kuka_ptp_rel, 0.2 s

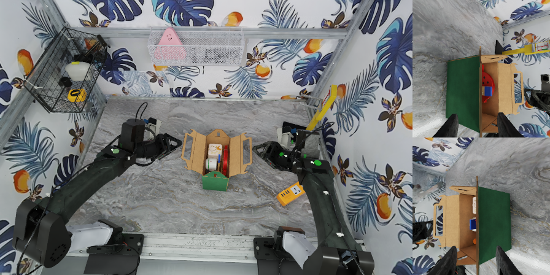R joints -5 61 50 -36 -43 31, 288 -213 220, 54 64 -55, -5 -63 -78, 44. L joints -21 73 52 -16 31 -49, 312 91 213, 45 -72 -53, -2 -60 80, 45. Camera -116 -43 903, 56 3 -83, 3 -100 -1

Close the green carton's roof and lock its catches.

R: PTP_REL {A1 2.96, A2 2.04, A3 -0.05, A4 3.26, A5 1.61, A6 1.66}
R: GRIP(45.7)
L: PTP_REL {A1 -3.09, A2 2.80, A3 2.36, A4 -0.58, A5 -2.74, A6 0.00}
L: GRIP(45.7)
